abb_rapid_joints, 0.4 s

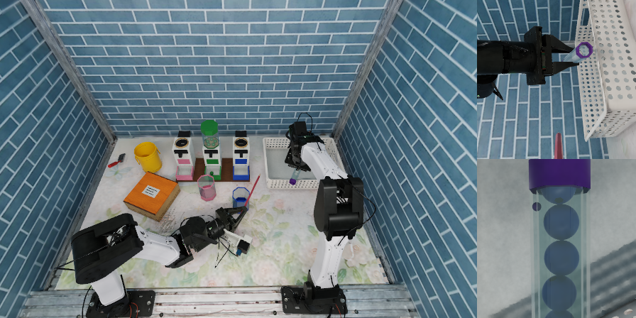R joints 3 112 93 -49 15 27, 464 -321 119, 38 -23 -89, -46 -88 3, 25. L joints -60 103 32 69 -6 90, 244 -83 157, 59 -81 -3, -1 2 -100, 7. Camera -120 -62 867, 64 -1 -77, -1 -100 0
T_ROB_R: MoveAbsJ [3.0,111.8,93.5,-48.8,15.0,27.2], vmax, fine, tool0;
T_ROB_R: g_MoveTo 25.0;
T_ROB_L: MoveAbsJ [-60.3,102.6,32.3,68.5,-5.7,90.0], vmax, fine, tool0;
T_ROB_L: g_MoveTo 6.6;

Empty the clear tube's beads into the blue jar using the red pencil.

T_ROB_R: MoveAbsJ [7.2,101.7,84.9,-46.6,13.4,24.3], vmax, fine, tool0;
T_ROB_R: g_MoveTo 9.5;
T_ROB_L: MoveAbsJ [-56.0,85.3,25.4,47.3,-5.9,87.3], vmax, fine, tool0;
T_ROB_L: g_MoveTo 0.0;
